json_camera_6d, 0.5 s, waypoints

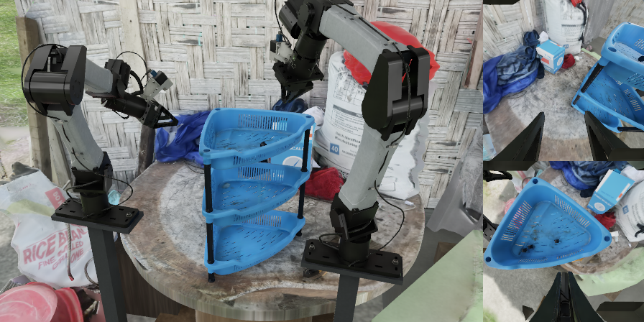R 108 -149 1097, -22 60 77, 88 -21 42, 12. L -201 -119 1318, 80 26 55, 45 34 -82, 60. Camera 879, 0 -88 -48
{"right": {"position": [0.108, -0.149, 1.097], "rotation": [-0.415, -0.770, 0.485, 0.882, -0.209, 0.423], "gripper": 0.012}, "left": {"position": [-0.201, -0.119, 1.318], "rotation": [0.404, -0.901, -0.156, 0.451, 0.345, -0.823], "gripper": 0.060}}

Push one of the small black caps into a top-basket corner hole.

{"right": {"position": [0.051, -0.149, 1.099], "rotation": [-0.529, -0.744, 0.409, 0.800, -0.276, 0.533], "gripper": 0.000}, "left": {"position": [-0.127, -0.047, 1.321], "rotation": [0.202, -0.866, -0.457, -0.027, 0.462, -0.887], "gripper": 0.060}}
